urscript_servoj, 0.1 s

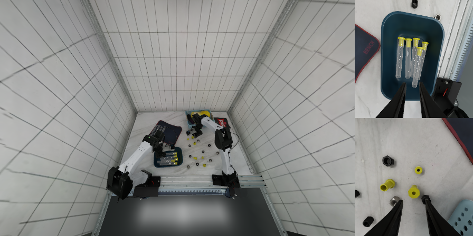R joints 29 130 109 -71 -14 -91, 382 -97 49, -13 22 -97, 91 41 -2, 44. L joints -25 69 55 -70 16 52, 164 175 133, -2 -30 -95, -98 -20 8, 24. Camera -126 69 923, 64 0 -76, -1 -100 0
servoj([0.4992, 2.2708, 1.8986, -1.2325, -0.2512, -1.5969]) # right
rq_move(133) # right
servoj([-0.4352, 1.2016, 0.9638, -1.2217, 0.2819, 0.9047]) # left
rq_move(189) # left

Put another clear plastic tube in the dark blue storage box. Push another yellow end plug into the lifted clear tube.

servoj([0.5144, 2.2770, 1.8756, -1.2030, -0.2469, -1.6269]) # right
rq_move(136) # right
servoj([-0.3407, 1.2820, 1.1084, -1.2793, 0.2519, 0.8434]) # left
rq_move(190) # left
